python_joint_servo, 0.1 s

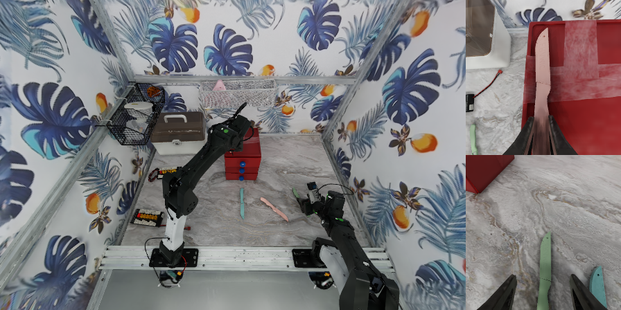R joints -14 45 12 -8 -25 -22, 252 -295 63, 76 24 -61, 32 -95 3, 57. L joints -36 117 125 -67 -24 -29, 436 68 248, 62 6 -78, 1 -100 -6, 18. Camera -127 56 862, 63 0 -77, 0 -100 0
right.servo_j([-0.238, 0.793, 0.208, -0.142, -0.436, -0.388])
right.gripper.move(0.057)
left.servo_j([-0.631, 2.033, 2.177, -1.170, -0.419, -0.511])
left.gripper.move(0.018)

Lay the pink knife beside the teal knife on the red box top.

right.servo_j([-0.247, 0.791, 0.193, -0.166, -0.417, -0.369])
left.servo_j([-0.627, 2.027, 2.181, -1.123, -0.400, -0.509])
left.gripper.move(0.000)
